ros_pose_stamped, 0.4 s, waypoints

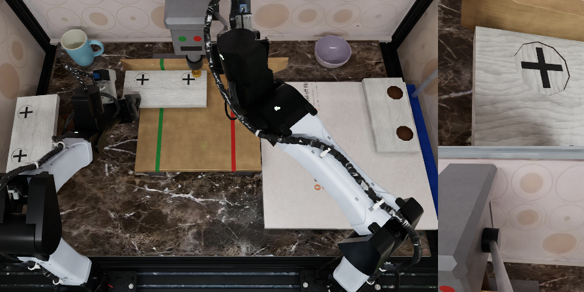R 461 -38 410, 96 9 -26, 9 -100 -1, 32. L 480 249 119, 79 -25 -55, -8 -95 31, 60. Camera -6 -15 942, 39 1 -92, 0 -100 -1
right_pose: {position: {x: 0.4610, y: -0.0384, z: 0.4104}, orientation: {x: -0.793, y: -0.033, z: -0.607, w: 0.029}}
right_gripper: {position: 0.0317}
left_pose: {position: {x: 0.4804, y: 0.2486, z: 0.1190}, orientation: {x: 0.881, y: 0.034, z: 0.444, w: 0.161}}
left_gripper: {position: 0.0603}

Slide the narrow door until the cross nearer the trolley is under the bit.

right_pose: {position: {x: 0.4610, y: -0.0384, z: 0.4104}, orientation: {x: -0.794, y: -0.037, z: -0.606, w: 0.025}}
right_gripper: {position: 0.0000}
left_pose: {position: {x: 0.4879, y: 0.2711, z: 0.1228}, orientation: {x: 0.872, y: 0.069, z: 0.473, w: 0.104}}
left_gripper: {position: 0.0596}
